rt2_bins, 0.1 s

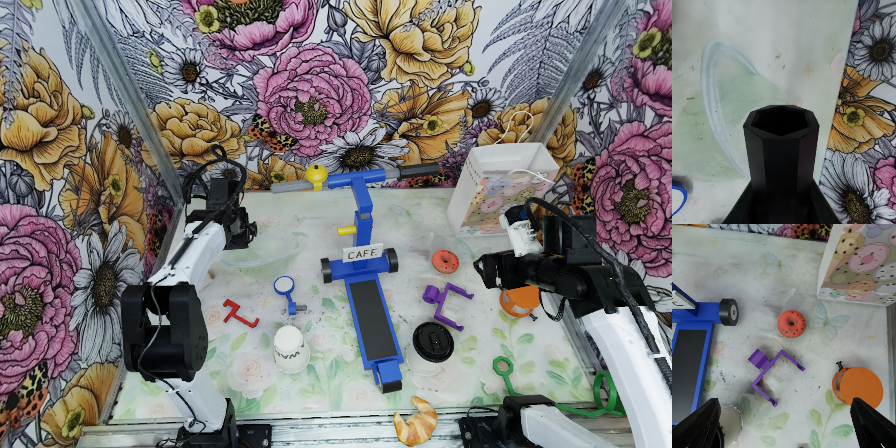R 275 -282 263, 66 12 -74, 18 -98 -1, 94. L 465 309 151, 58 6 -81, 81 6 59, 32. Camera -109 72 860, 64 -2 -77, -3 -100 0

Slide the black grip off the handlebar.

0 128 128 128 128 128 128 0 127 131 119 127 142 126 204
